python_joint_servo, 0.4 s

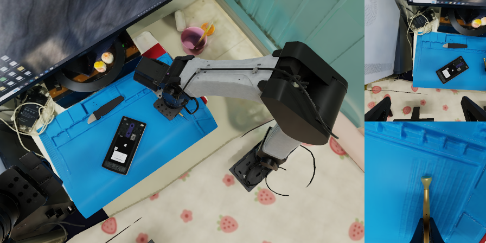R joints 22 99 58 -42 2 13, 294 -137 180, 13 2 -99, 15 -99 0, 9. L joints -17 76 98 -84 -7 -14, 271 190 468, 49 -1 -87, -2 -100 1, 95. Camera 97 -11 868, 20 -17 -97, -65 -76 0
right.servo_j([0.388, 1.724, 1.004, -0.726, 0.036, 0.224])
right.gripper.move(0.009)
left.servo_j([-0.293, 1.327, 1.711, -1.462, -0.125, -0.253])
left.gripper.move(0.095)

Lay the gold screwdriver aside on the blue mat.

right.servo_j([0.377, 1.715, 1.009, -0.720, 0.043, 0.247])
right.gripper.move(0.030)
